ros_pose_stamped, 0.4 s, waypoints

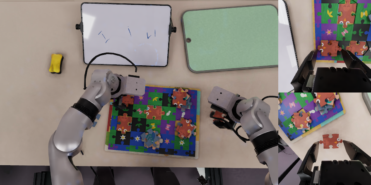R 285 -249 46, 13 25 -96, 85 -52 -2, 67. L 349 47 30, -3 -29 -96, -100 10 0, 68. Camera 151 -1 859, 24 0 -97, -2 -100 -1
right_pose: {position: {x: 0.2846, y: -0.2487, z: 0.0460}, orientation: {x: -0.864, y: -0.483, z: -0.121, w: 0.076}}
right_gripper: {position: 0.0674}
left_pose: {position: {x: 0.3489, y: 0.0469, z: 0.0301}, orientation: {x: 0.665, y: -0.732, z: 0.097, w: 0.110}}
left_gripper: {position: 0.0676}

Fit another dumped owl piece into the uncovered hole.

right_pose: {position: {x: 0.2846, y: -0.2487, z: 0.0461}, orientation: {x: -0.867, y: -0.478, z: -0.123, w: 0.076}}
right_gripper: {position: 0.0611}
left_pose: {position: {x: 0.3511, y: 0.0481, z: 0.0244}, orientation: {x: 0.669, y: -0.729, z: 0.098, w: 0.109}}
left_gripper: {position: 0.0613}
